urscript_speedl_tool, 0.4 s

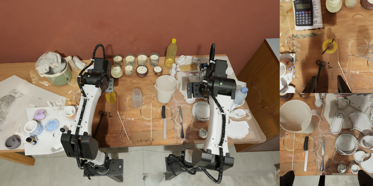R 263 681 421, -1 88 47, 100 0 2, 94. L -197 738 491, -9 88 47, 99 10 1, 32. Camera 1000, -2 85 52, 100 2 0

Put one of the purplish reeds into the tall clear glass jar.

speedl(in_tool([0.000, 0.000, 0.000, 0.00, 0.00, 0.00]), a=5) # right
rq_move(0) # right
speedl(in_tool([0.032, 0.057, 0.097, 0.11, 0.03, 0.00]), a=5) # left
rq_move(169) # left
